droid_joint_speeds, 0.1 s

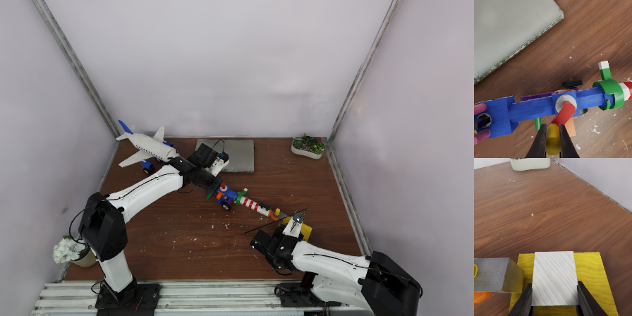R joints 54 63 22 -42 57 81, 202 -266 83, 74 -43 -53, -50 -87 0, 40. L joints -38 105 88 -44 1 2, 361 20 151, 38 -32 -87, -64 -76 0, 14. Camera -120 -53 896, 63 -1 -78, -1 -100 1

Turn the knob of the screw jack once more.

[0.00, 0.00, 0.00, 0.00, 0.00, 0.00, 0.72, 0.08, 0.19, 0.27, -0.09, 0.05, 0.08, 0.88]
